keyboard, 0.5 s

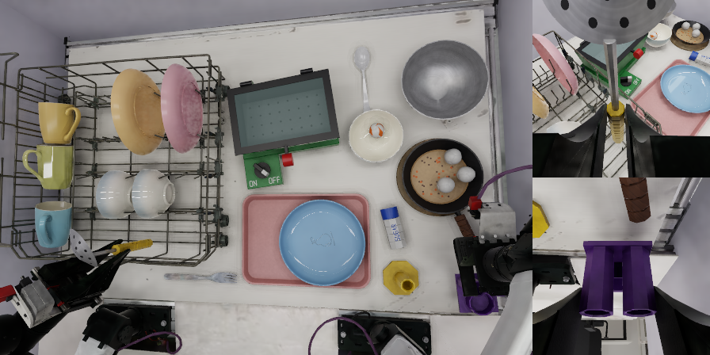R 278 759 -149, 1 98 -18, 100 0 9, 67. L -363 545 -75, 70 13 71, 71 1 -70, 16. Camera 876, -19 98 8, 98 19 0

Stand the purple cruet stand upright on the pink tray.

R> a6 r27 s5 k1 q1 j1 x41 L> x16
